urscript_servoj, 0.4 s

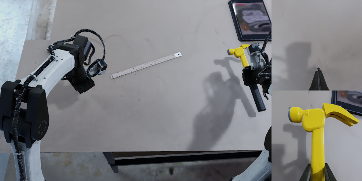R joints -23 113 73 -10 -14 -31, 479 -455 74, 67 -1 -74, 17 -97 18, 22. L joints -14 125 98 -63 0 37, 406 198 40, 0 0 -100, -77 -63 0, 0. Camera -4 4 874, 44 -1 -90, 0 -100 2
servoj([-0.3960, 1.9716, 1.2716, -0.1715, -0.2499, -0.5461]) # right
rq_move(194) # right
servoj([-0.2430, 2.1830, 1.7173, -1.1026, -0.0002, 0.6409]) # left
rq_move(254) # left

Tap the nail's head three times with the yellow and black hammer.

servoj([-0.4427, 2.0728, 1.3553, -0.3277, -0.3204, -0.5110]) # right
rq_move(255) # right
servoj([-0.2523, 2.2240, 1.7378, -1.1575, -0.0522, 0.6496]) # left
rq_move(255) # left
